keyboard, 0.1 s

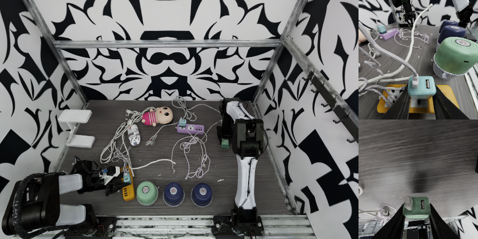R 254 839 515, 4 96 -28, 100 -6 -7, 40. L -241 820 304, 89 36 27, 30 -4 -95, 40. Camera 883, 0 78 63, 100 -1 0

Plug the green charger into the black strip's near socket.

R> d3 r8 w4 i3 e2 l2 x16 L> x15
